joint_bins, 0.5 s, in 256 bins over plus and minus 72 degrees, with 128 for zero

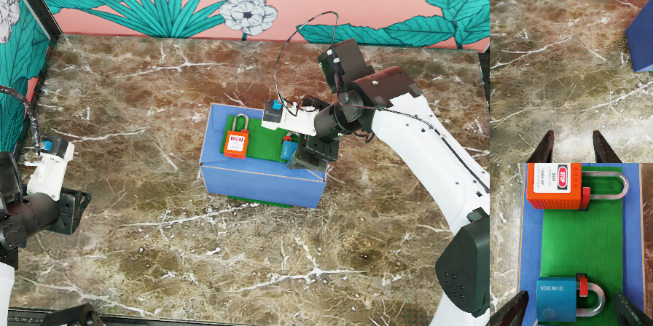R joints 26 110 99 -61 -25 -54, 357 -53 176, 6 50 -86, 99 -11 0, 80. L joints 18 51 50 -57 16 23, 229 331 192, 57 -10 -82, -17 -98 0, 39. Camera -3 3 873, 41 5 -91, 6 -100 -2

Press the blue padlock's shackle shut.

125 128 136 113 126 125 212 128 128 128 128 128 128 106
